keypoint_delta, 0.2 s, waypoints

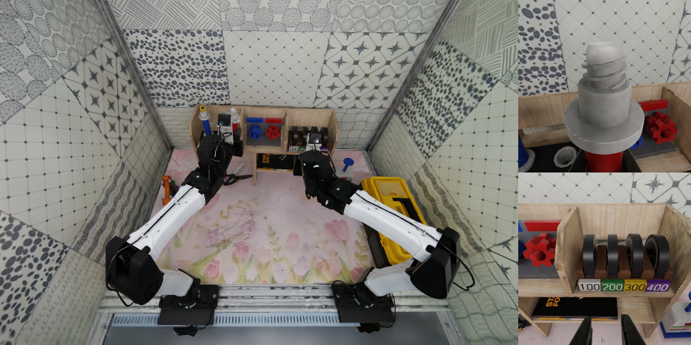R 174 540 513, 5 28 96, 100 0 -5, 25. L -78 475 562, 22 2 98, 98 2 -22, 26. Camera 881, 1 78 62, 100 -1 0

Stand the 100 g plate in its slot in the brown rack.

R499502500508498502499498501 L463498542475500507525501495
